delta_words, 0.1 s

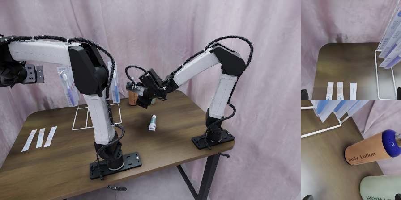R -58 428 777, -50 53 68, 29 -64 71, 84. L -490 258 613, -27 56 78, 95 2 31, 94. Camera 559, 0 50 86, 100 0 0

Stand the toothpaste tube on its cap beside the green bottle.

R right 11 down 14 near 19 tipaway 2 ccw 11 tipright 13 close 1 L right 0
